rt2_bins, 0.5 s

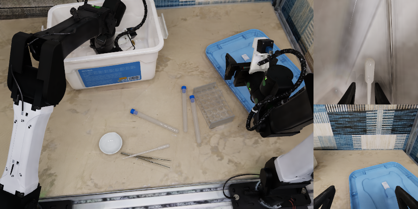R 368 -305 126, 99 4 -12, 3 -100 -3, 94. L 511 127 23, 37 19 -91, -80 -43 -41, 30. Camera -119 -1 714, 51 -5 -86, -9 -100 0

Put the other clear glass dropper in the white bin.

0 128 128 128 128 128 128 0 116 124 178 124 119 129 174
